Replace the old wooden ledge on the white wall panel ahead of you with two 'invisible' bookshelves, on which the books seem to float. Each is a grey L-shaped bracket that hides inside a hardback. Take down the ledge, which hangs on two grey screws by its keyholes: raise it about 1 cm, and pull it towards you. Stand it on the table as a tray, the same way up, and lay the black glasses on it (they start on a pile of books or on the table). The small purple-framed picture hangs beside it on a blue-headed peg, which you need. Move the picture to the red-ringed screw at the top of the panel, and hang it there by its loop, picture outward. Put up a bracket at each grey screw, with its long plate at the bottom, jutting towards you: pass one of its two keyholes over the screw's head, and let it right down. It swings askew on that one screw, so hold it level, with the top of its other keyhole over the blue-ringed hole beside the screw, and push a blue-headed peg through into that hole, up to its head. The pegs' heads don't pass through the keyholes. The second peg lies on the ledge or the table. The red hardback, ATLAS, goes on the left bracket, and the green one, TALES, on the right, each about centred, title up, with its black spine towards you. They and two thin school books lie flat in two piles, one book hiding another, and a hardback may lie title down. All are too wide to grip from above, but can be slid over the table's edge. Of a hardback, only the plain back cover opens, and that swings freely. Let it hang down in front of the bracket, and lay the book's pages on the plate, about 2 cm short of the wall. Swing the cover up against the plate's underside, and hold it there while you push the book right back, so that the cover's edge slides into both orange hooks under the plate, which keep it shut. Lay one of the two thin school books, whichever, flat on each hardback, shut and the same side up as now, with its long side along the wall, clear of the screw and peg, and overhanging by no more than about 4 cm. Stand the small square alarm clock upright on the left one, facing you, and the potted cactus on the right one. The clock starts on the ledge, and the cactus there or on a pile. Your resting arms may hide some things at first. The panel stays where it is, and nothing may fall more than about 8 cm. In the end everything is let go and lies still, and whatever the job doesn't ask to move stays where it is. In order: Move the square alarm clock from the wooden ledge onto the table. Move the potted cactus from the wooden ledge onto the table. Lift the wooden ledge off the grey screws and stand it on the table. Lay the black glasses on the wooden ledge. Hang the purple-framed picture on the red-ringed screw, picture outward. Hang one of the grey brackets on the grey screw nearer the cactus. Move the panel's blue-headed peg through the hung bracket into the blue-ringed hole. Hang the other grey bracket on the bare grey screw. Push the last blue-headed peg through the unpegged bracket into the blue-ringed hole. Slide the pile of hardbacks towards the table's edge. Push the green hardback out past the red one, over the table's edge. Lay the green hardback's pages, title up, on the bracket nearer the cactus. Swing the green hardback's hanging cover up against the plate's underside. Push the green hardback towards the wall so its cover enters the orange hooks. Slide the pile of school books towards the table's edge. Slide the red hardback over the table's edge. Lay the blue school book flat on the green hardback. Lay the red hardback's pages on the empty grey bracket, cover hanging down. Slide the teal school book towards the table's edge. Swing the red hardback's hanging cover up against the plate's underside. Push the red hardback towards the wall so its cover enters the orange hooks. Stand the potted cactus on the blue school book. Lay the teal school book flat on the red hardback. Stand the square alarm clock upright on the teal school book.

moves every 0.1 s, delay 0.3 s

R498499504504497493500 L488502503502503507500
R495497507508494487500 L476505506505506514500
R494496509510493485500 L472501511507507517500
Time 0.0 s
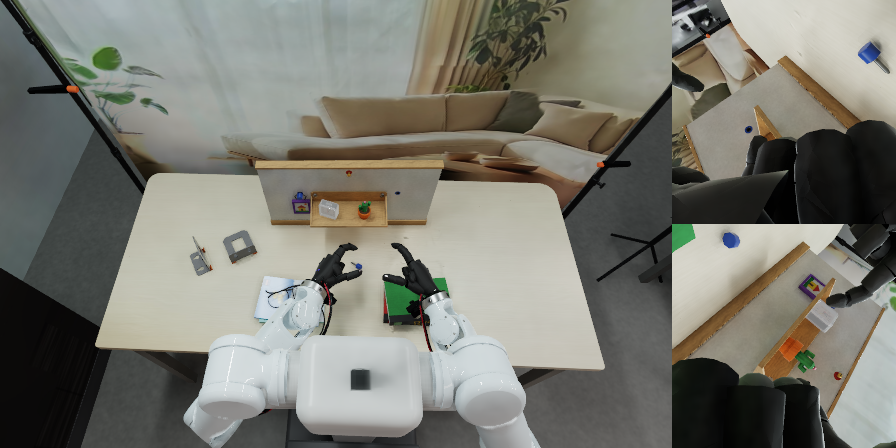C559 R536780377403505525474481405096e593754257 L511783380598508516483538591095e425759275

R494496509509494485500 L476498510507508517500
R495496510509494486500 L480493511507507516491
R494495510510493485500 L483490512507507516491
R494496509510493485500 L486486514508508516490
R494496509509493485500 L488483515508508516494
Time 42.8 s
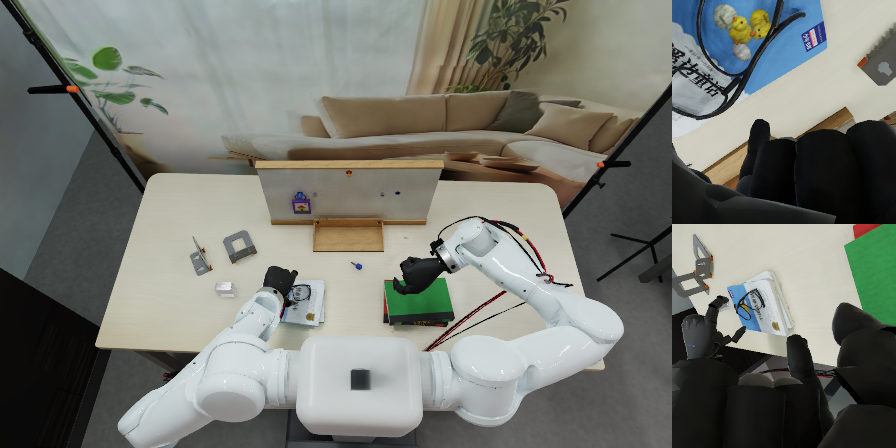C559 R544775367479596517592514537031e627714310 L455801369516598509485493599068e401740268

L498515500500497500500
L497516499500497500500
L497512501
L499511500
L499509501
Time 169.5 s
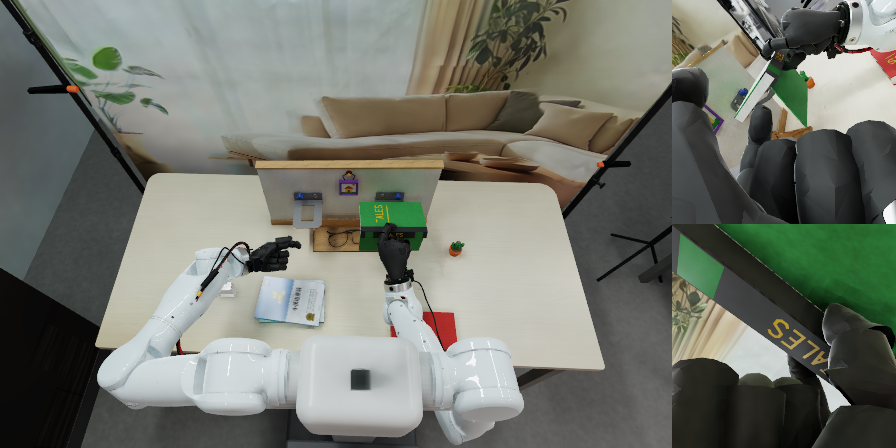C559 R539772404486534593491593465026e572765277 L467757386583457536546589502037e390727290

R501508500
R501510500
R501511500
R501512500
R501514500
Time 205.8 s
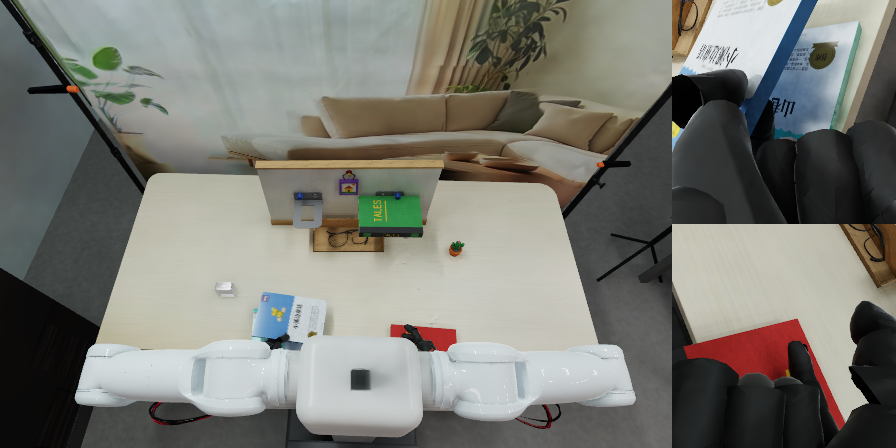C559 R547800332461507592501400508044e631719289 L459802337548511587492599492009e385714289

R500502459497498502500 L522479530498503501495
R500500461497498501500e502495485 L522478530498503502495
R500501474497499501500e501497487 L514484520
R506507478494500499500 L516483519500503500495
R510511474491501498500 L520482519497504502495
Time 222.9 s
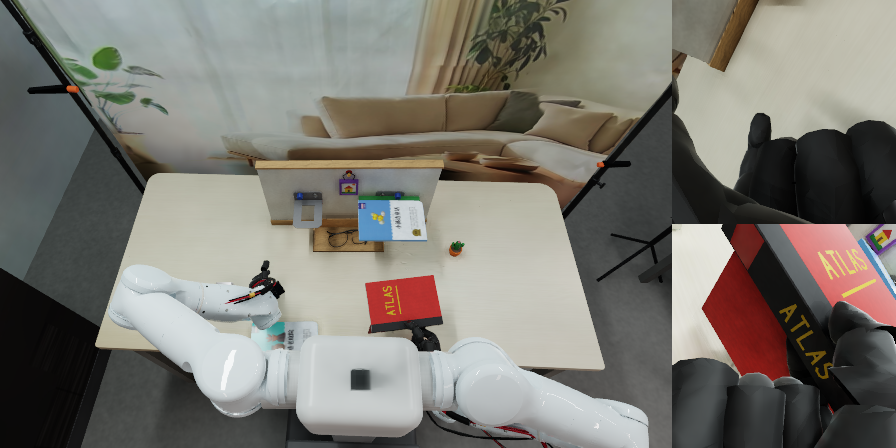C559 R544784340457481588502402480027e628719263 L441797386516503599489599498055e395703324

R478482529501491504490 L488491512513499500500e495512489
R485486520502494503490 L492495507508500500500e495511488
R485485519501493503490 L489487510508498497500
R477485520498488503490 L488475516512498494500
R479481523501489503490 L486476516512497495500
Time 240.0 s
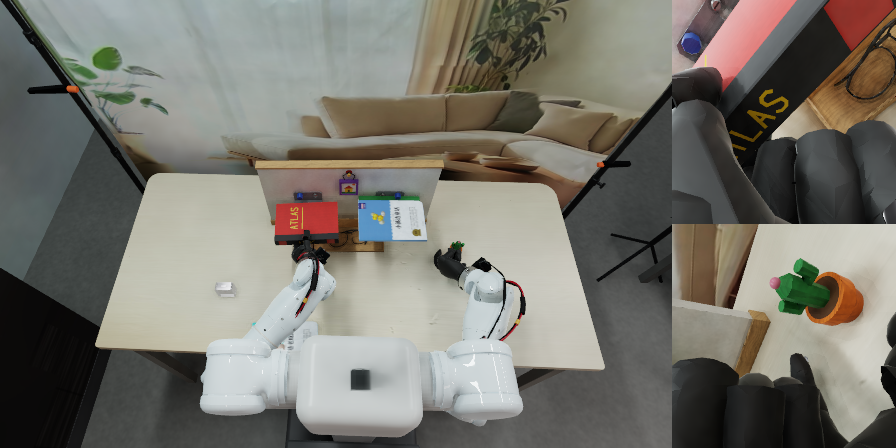C559 R594810405538568563585500448067e574765286 L473781408493485599500599516027e433761296

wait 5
L500500503
L500501506
L500501508499501500500
L499501509
L499500509e508502501
L499500509e509503500
L498500505500501500500
L497500504
L498500504
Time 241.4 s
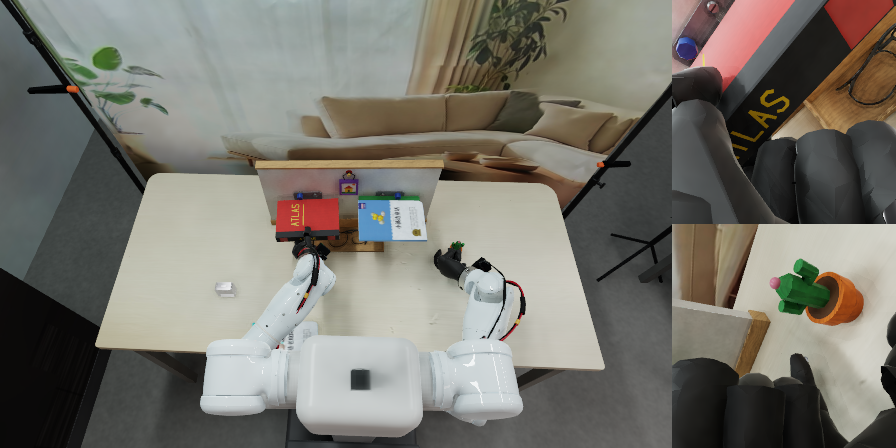C559 R594810405538568563585500448067e574765286 L473781411494486599501599514026e435762298

L498500505e507502499
L498500505e508502499
L498501504
L498500504
L498500503
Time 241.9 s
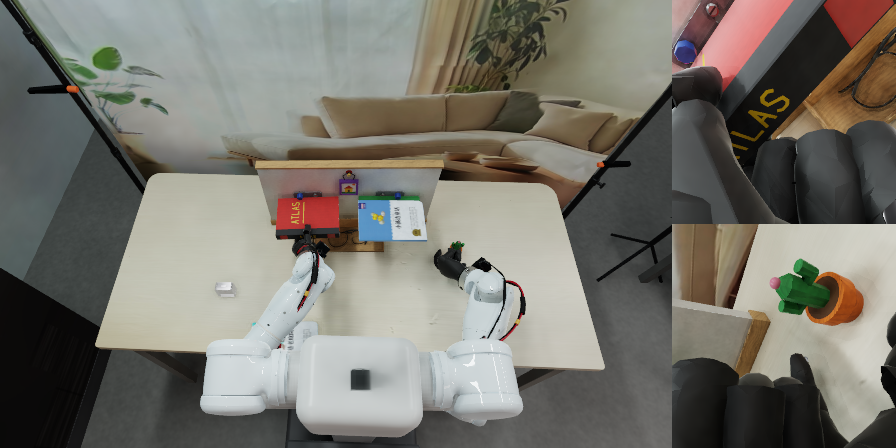C559 R594810405538568563585500448067e574765286 L473781413495486599501599514026e436762298

L498500502
L498500502
L498500502
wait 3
L501500500
L503501500
L504501499499501500514
L505501499499501500511
L506501499500501500519e509503496
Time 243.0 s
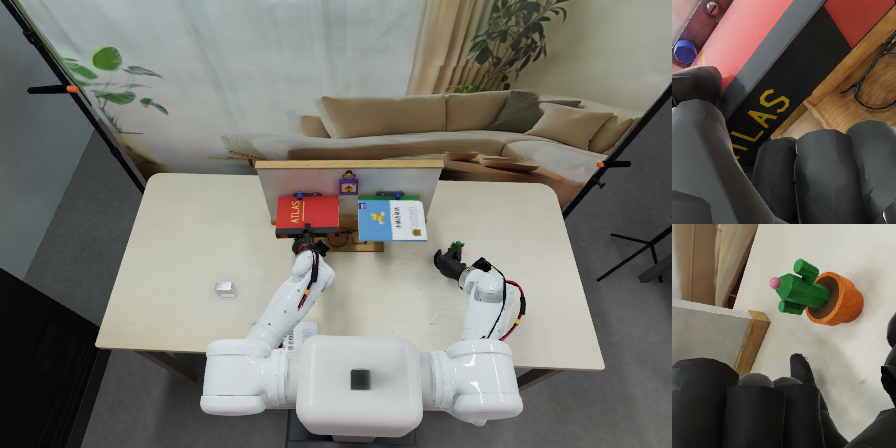C559 R594810405538568563585500448067e574765286 L473781414495486599500599515026e438762298

L506501498500500500517e511503495
L502504498499500500507
L500502499
hold
hold
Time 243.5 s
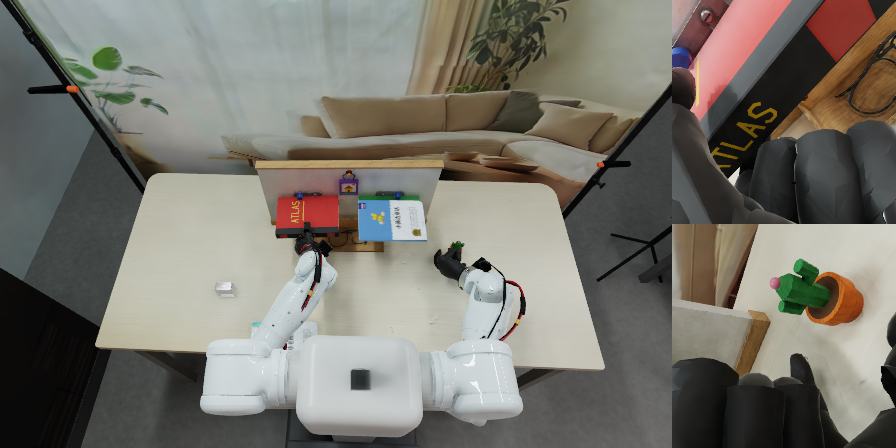C559 R594810405538568563585500448067e575765287 L475782413496486599501599514045e439763296

hold
R504505507 L491501487
R507510515 L483501474
R505507512 L489500480
R503505508 L491499480501500498500e496501475
R505506509 L488500472e492499466
R504504508 L489503476
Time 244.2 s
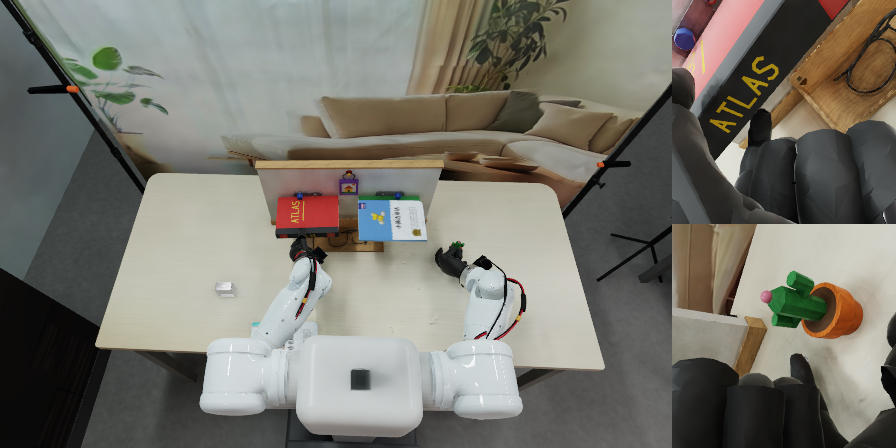C559 R596812408538568563585501448067e576765290 L471782407497487599500599513045e436763290

R503503506 L495502476503501498500
R503504507 L497503470505503496500
R504504508e499498512 L498509463504503496500
R502502505e497499508 L499504477503501498500
R499500502500500501482 L499505477502502499500
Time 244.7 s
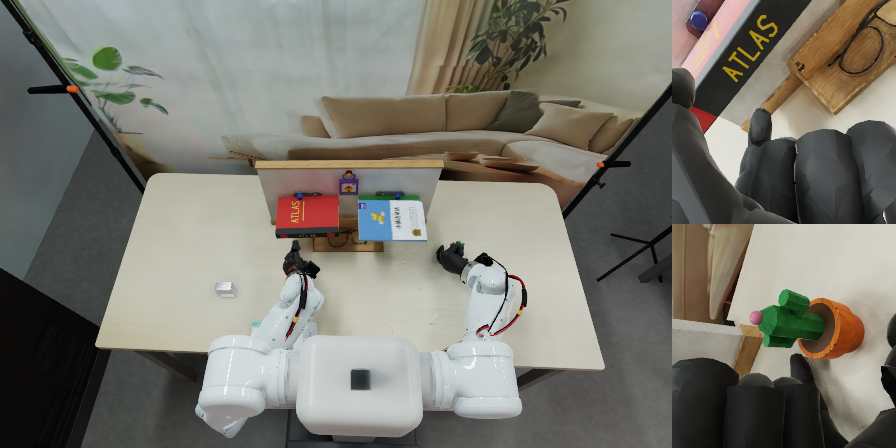C559 R598815412538568563585501448067e578764295 L467783394498482598504598518045e430761277

R498500500500500500482 L499505470503503497500
R499500500500500500494 L497510463502502497500e489484465
L498505478e497491478
R499500500500500500479 L497506478500501499500
R499500500500500500478 L495506472
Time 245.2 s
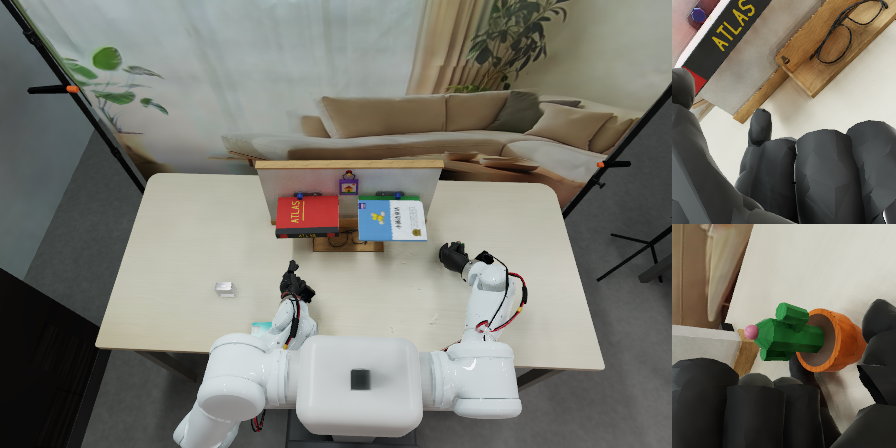C559 R599815413538568563585500448051e577763297 L465787379501476597508597523045e423755262

R499501500500500500495 L495512464
R500500500500500500495 L498507479
R500500500500500500495 L497507479498501501500
R500500500500500500505 L495508472497501502500
L493513466495500503500
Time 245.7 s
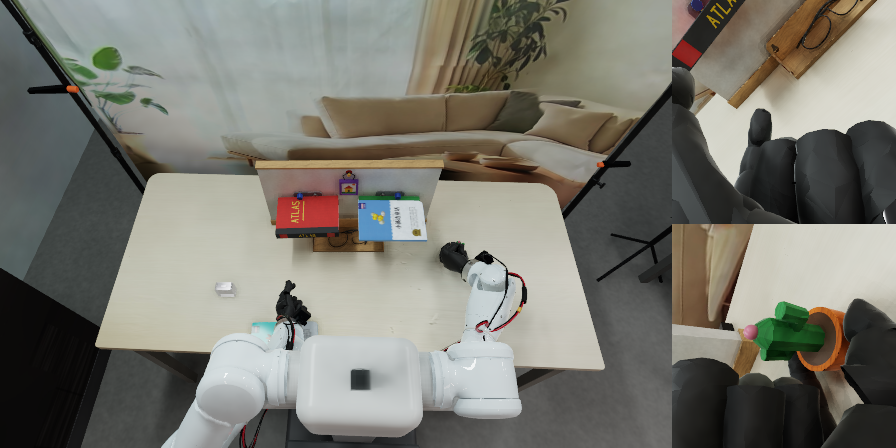C559 R599815413538568563585500448038e577763297 L463791367502477597509597523045e419748252

L496506480497500502500
L496505479495500502495
L495506471494501504495
L494509465492501505500
L497505479495500502500
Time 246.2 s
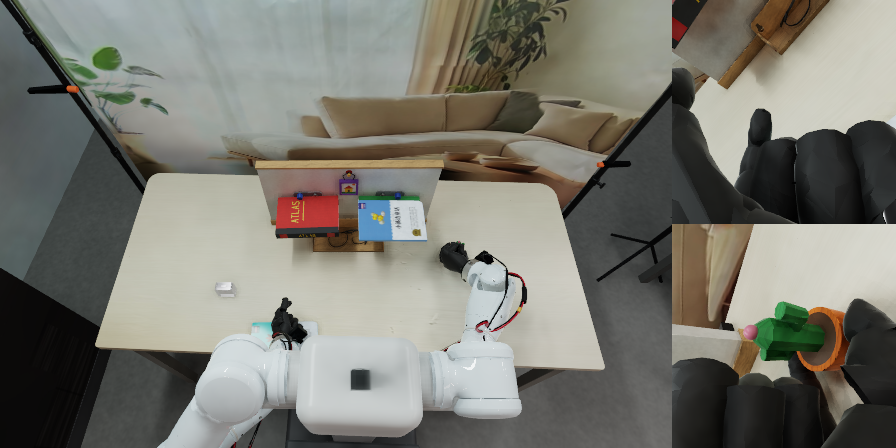C559 R599815413538568563585500448038e577763297 L460795354504483599505599517045e416742245

L498503478496502501500e496485489
L497503470495503502500
L496506463494503503500
L498502478497502501500
L499503478497503500500
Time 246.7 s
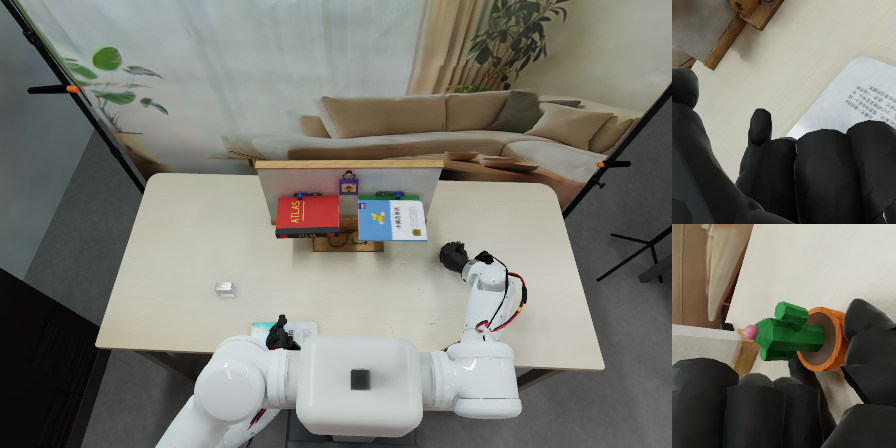C559 R599815413538568563585500448038e577763297 L458798340508494600499600506044e412733240

L498504472496504500500
L497507464495504501500
L498503479497502500500
L498507479496502499500
L497511472495503499500
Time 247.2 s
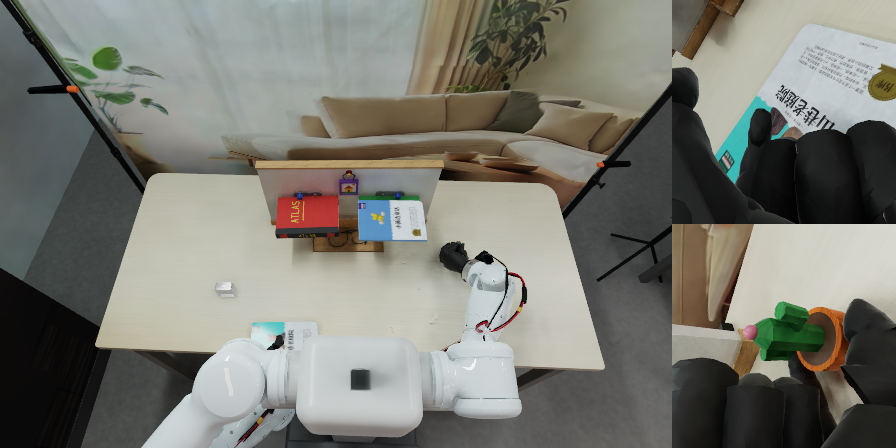C559 R599815413538568563585500448038e577763297 L456801325514501599496600499044e407723238

L496515465494504500500
L497509479496502500500
L497514483495500499500
L497519482494500498500
L496520480493500498500
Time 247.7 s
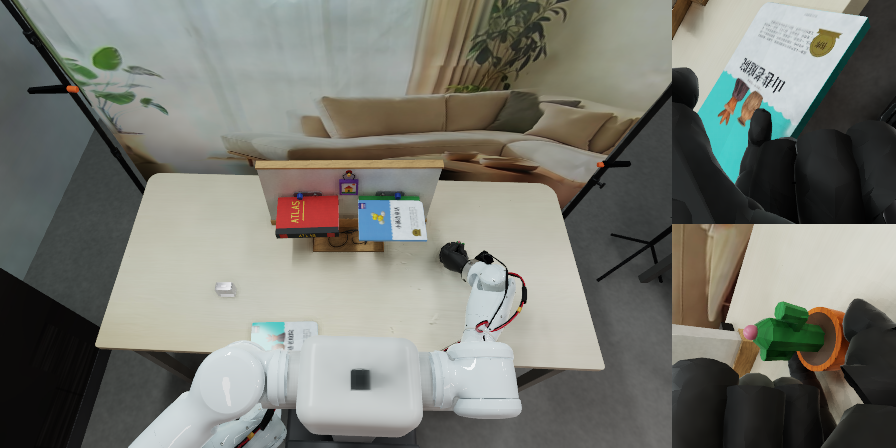C559 R599815413538568563585500448038e577763297 L455806313519508598497600492044e403717237

L497516484494500499500
L498511489496501499500
L500510494e497504506
L500511497e499507505
L500510499
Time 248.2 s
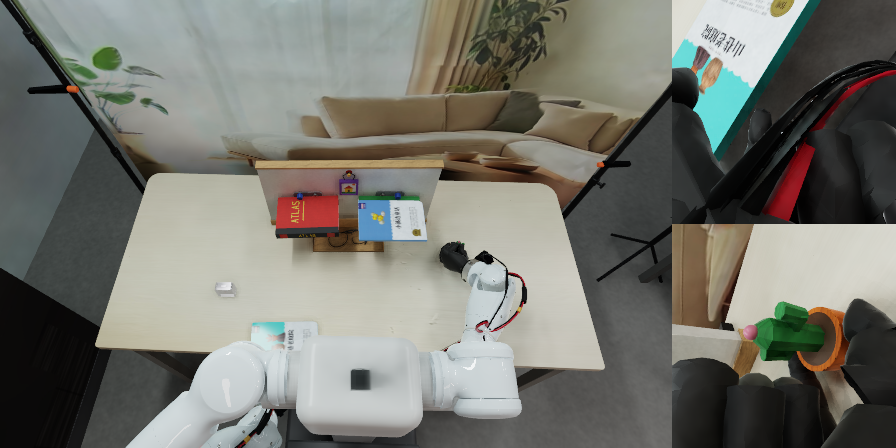C559 R599815413538568563585500448038e577763297 L453813306519517597500598483044e403716238

L500508499
L501507499499499500500
L501508499
L500508499
L500506499
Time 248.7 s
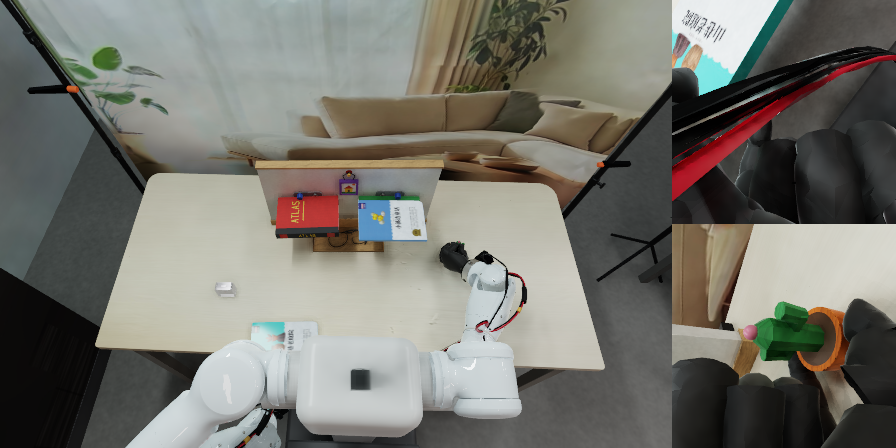C559 R599815413538568563585500448038e577763297 L453818305519518597500598482044e403718239

L501503499
L502501499
L502501499
hold
hold
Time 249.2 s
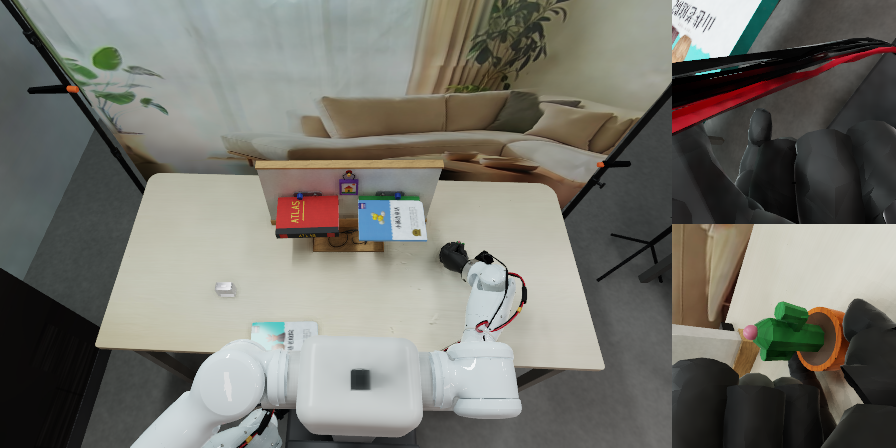C559 R599815413538568563585500448038e577763297 L453820305519518597500598482044e404720239

hold
R499486497 L500499504504501500500
R499472495 L499499508509502500500
R496465498503501502500 L497500509509502500500
R493464501506502504500 L498501508505501500500
R491466501506502504500 L499500510504500500500
R492466502506501504500 L499499511504500500500
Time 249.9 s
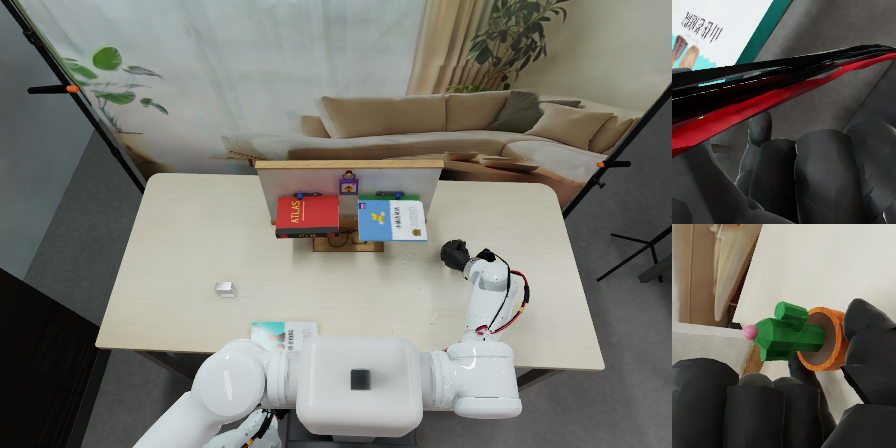C559 R598806412538568563585502447038e576764295 L453820308521509597500600490044e405722238

R491466503506501505500 L499499511503500501500
R491466503506501505500 L499499511503500501500
R489466505505500505500 L499500511503500500500
R488466506504500505500e486500508 L499500511504500500500
R487465508505500505500e485500510 L499500511503499500500
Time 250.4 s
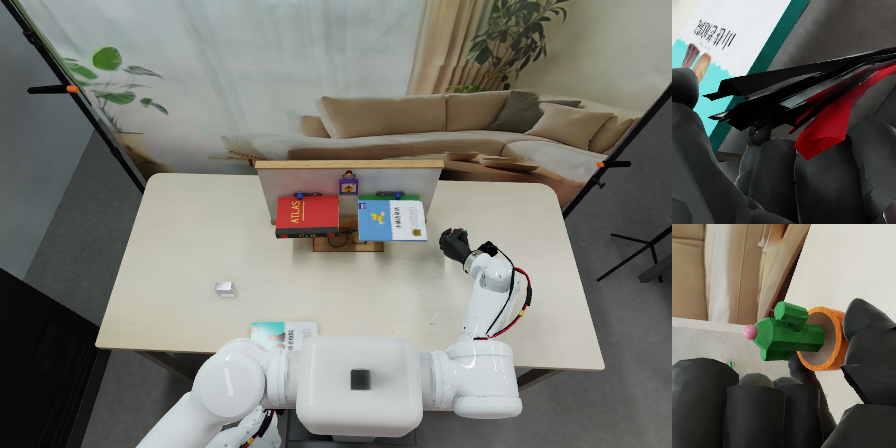C559 R593788413533564569583515446038e571765293 L453820313521504598500600496044e406724239

R484466509504500503500 L499500507502499501477
R481469509502498500500 L499500503501500501477
R477470510501497499500 L498500500500500500494
R473474509500497496500 L499500500500500500482
R469478509499496493500 L499499500500500500481
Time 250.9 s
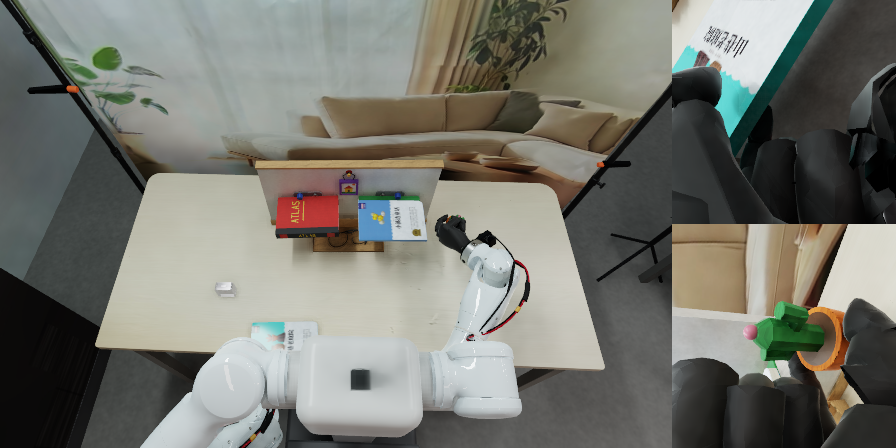C559 R586773417529562573582522448038e567765296 L453820316521500598500600500019e407726239

R467479509498496493500 L499499500500500500494
R466482507497495492500e509498507 L499499500500500500494
R464485504497494491500e513498507 L500499501500500500494
R464488503497495490500
R463488502497494493500
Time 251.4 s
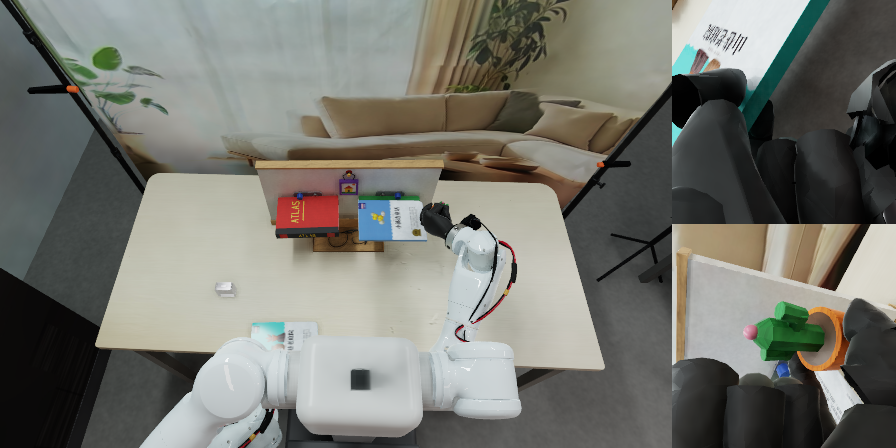C559 R571763421531563571587512452038e566764301 L453820316521500598500600500010e407726240

R463489500497493495500
R464490499497493496500
R465492497497492499500
R470494496498492502500e505497507
R477497496498494502500e506498504
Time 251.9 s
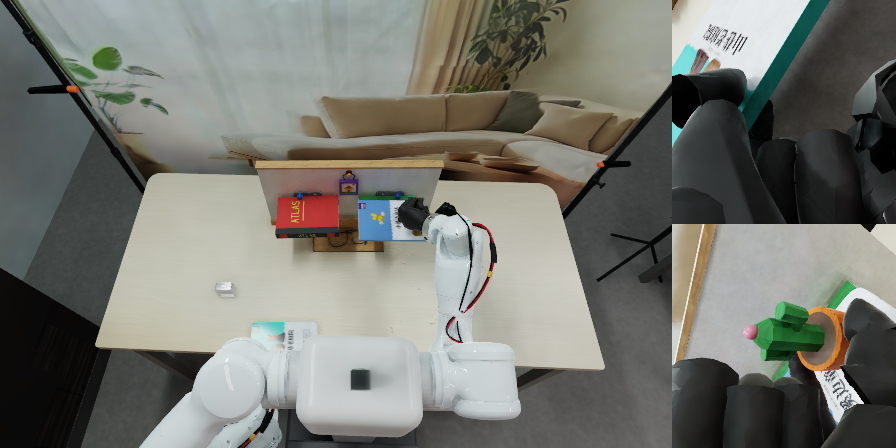C559 R553759421531564570592498461038e569762305 L453820316521501598500600499010e407726240

R482499497498496501500
R485499497499496501500
R491503499
R496507500
R497509499e505501496
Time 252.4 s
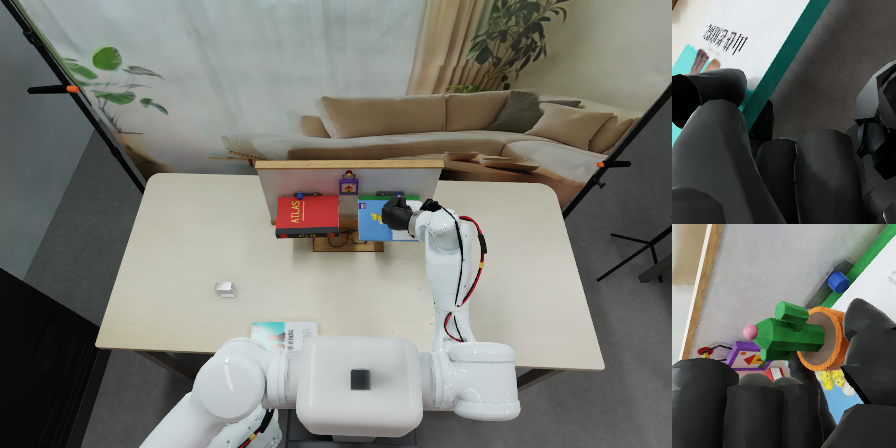C559 R541757419522568570596500470038e570762307 L453820316521501598500600499010e407726240

R497510499e507501496
R500510499
R499509499
R499508499
R499506499
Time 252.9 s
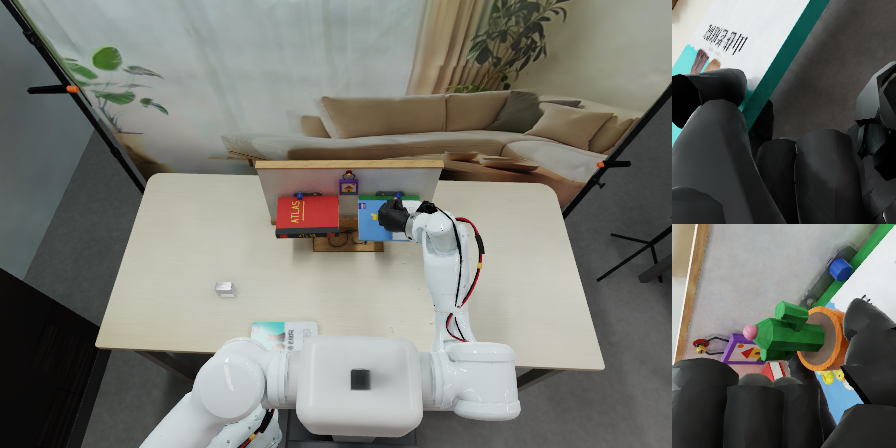C559 R540760419521567571596500471038e571762306 L453820316521501598500600500010e407726240

R498503499
hold
hold
R499507499 L500493500503500500494
R499512499 L500487500505500500494
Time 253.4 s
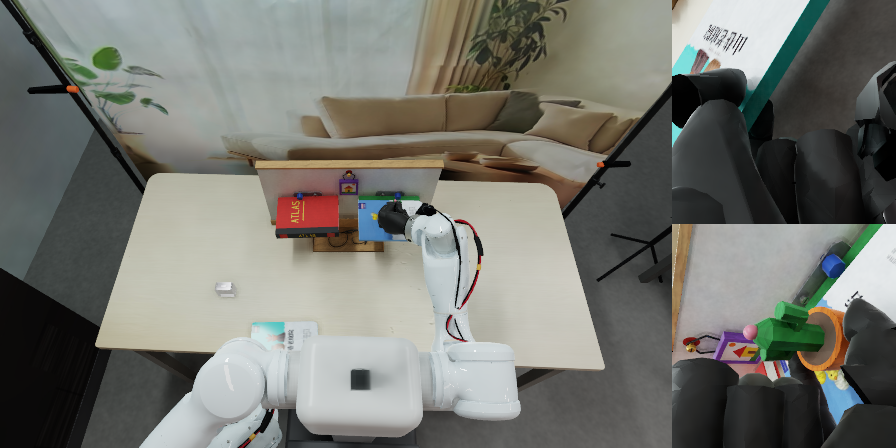C559 R540762418522567571596500471038e571762305 L453820316521500598500600500010e406726239

R499512499 L501483501505500500494
R500509499 L502481503506500500494
R501503500500499501514 L506480514507501501494
R501499501500500501506 L511480523507502502494
R502497502 L512478529508502502494
R501497502 L508486519505501501494
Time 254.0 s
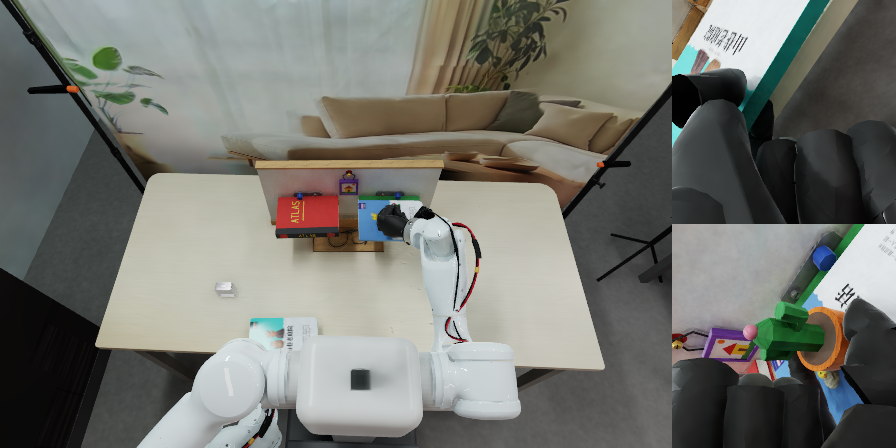C559 R539766418520568571596500472039e570763304 L454812318522491597499600509010e406724239

R501497502500500500510e506498504 L507488519504500502494
R501496502500500500510e507498504 L509485525505500503494
R501496503 L512479531506500502494
R500498502 L508487518503500501494
R500498501500500500512 L507487519503498502494
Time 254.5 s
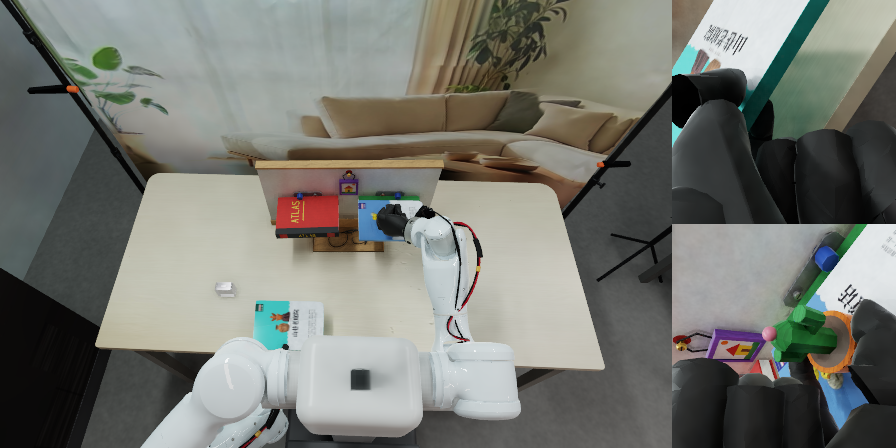C559 R540765419520568571596501472046e571762305 L458804331525483595494598519010e408728240

R500497502500500500512 L508486525502497503494
R500496502500499499506 L511479532503497502494
R500497501 L507486520502498501494
L506485519502498501494
L507483524500497501494
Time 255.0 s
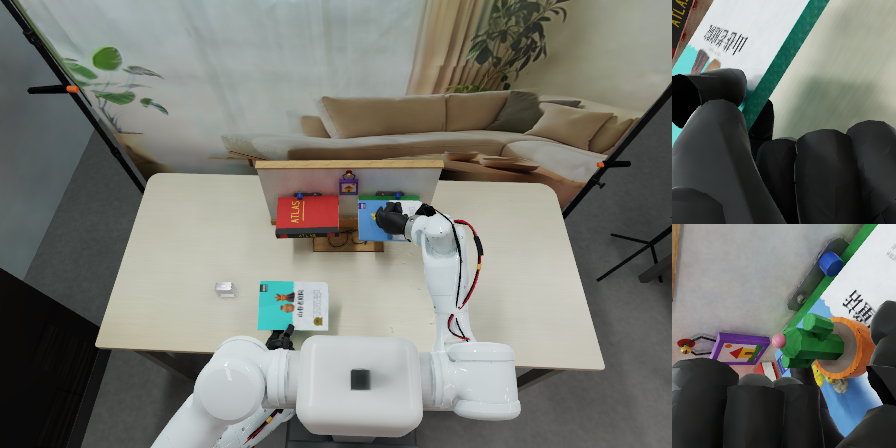C559 R540763419520568571596500472057e572762306 L462796343523480595488597523010e412735241

L508475530502496500494
L505483519
L505484518500499499494
L506481523498499498494
L506471530501499497494
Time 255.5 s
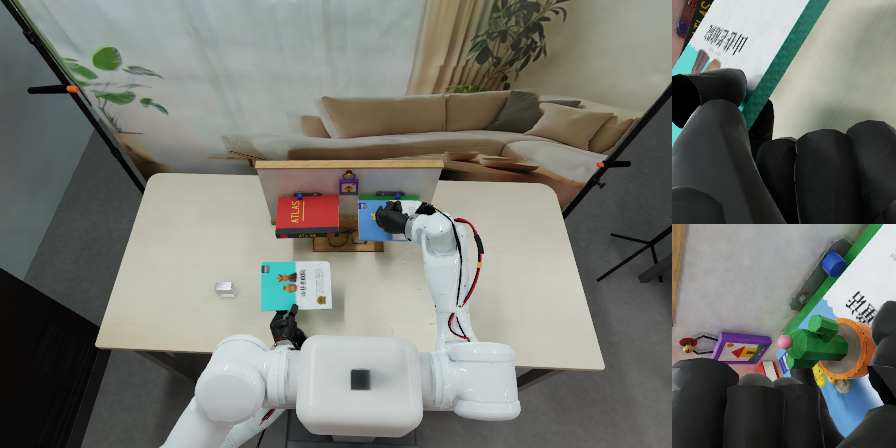C559 R540763420520568571596500472057e572762306 L464788354518479596485596524010e417742245

L503481519e510510505
L503484520500500497494e511511507
L504484526497500495494
L503475533498500495494
L502483521500500497494
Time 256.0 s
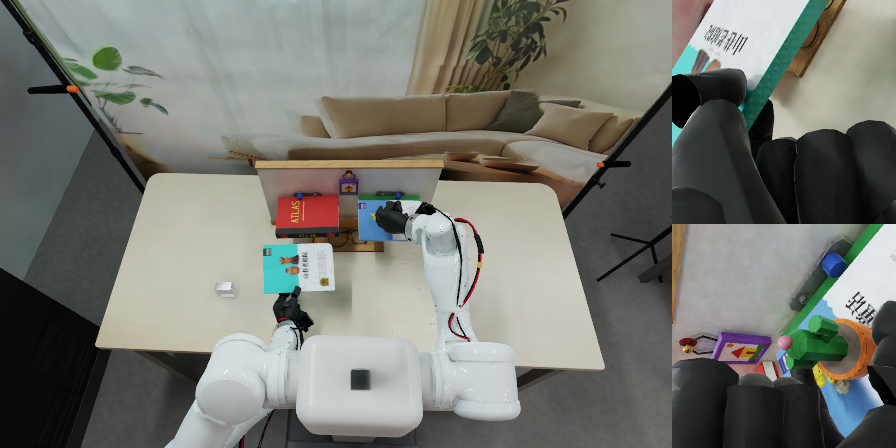C559 R540763420520568571596500472057e572762306 L467781364517483597488597519010e421748250

L502486522500501497494
L505489529496502495494
L503484537497501495494
L501489523
L501493521499501498494
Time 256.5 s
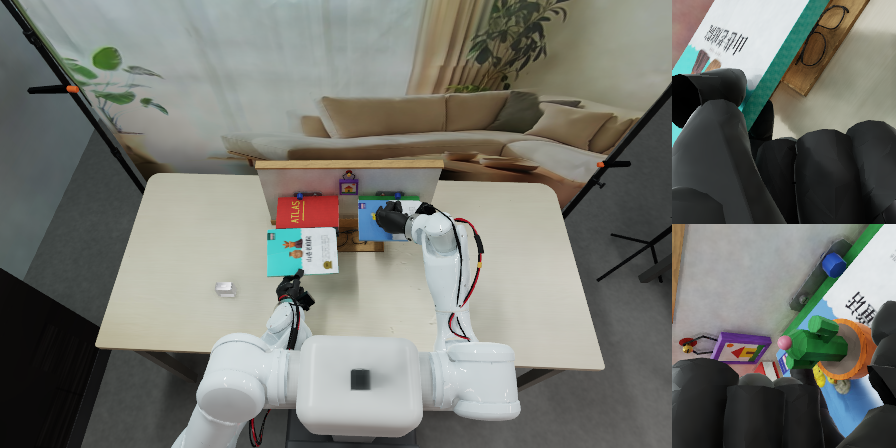C559 R540763420521568571596500472057e572762306 L469773377518487598497599514010e426755259

L503498524497502497494
L501495527498500498494e519511523
L501497521498500498494e520509518
L501498512
L499502510
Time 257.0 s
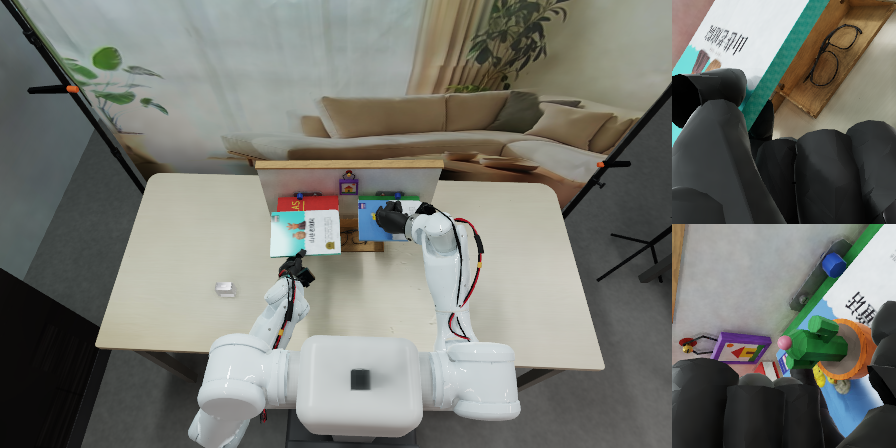C559 R540763420521568571596500472057e572762306 L470770389519490598502600509010e431761270

L501505510
L501505509
L502504507
L502503507e509503504
L502503508e510503504
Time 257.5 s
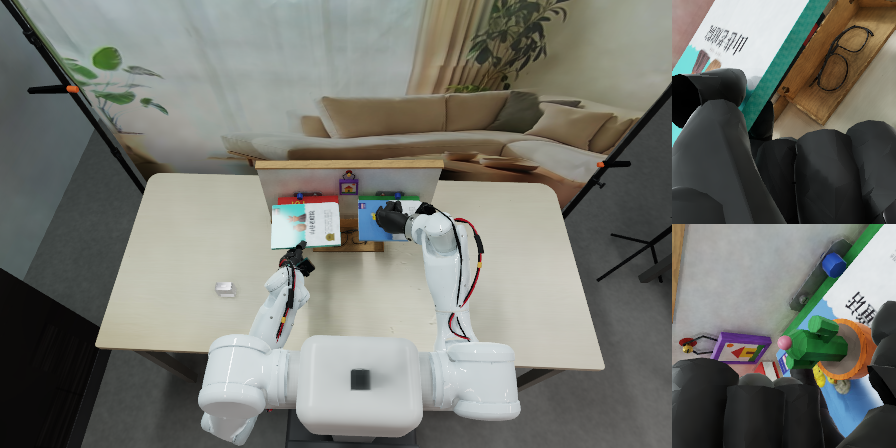C559 R540763420521568571596500472057e572762306 L470771395519491598503600509010e436763275

L500504508
L500503506
L500501503
hold
hold
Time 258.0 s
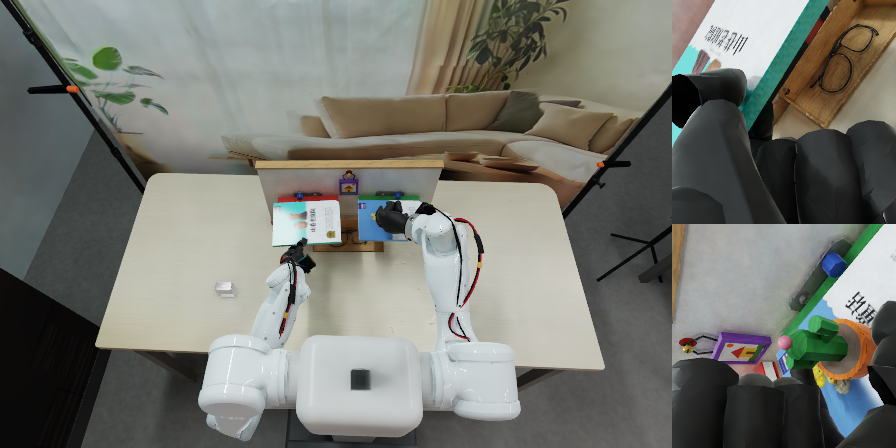C559 R540763420521568571596500472057e572762306 L471773398519491598503600508010e438764278

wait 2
R496495487 L499502506498502499494
R493489474 L497505511497504499494
R492482469502502501500 L494506511498502499494
R495478471504505501500 L495506509498501499494
R496485482503503501500 L498504505
R506484487505507502500 L499503503
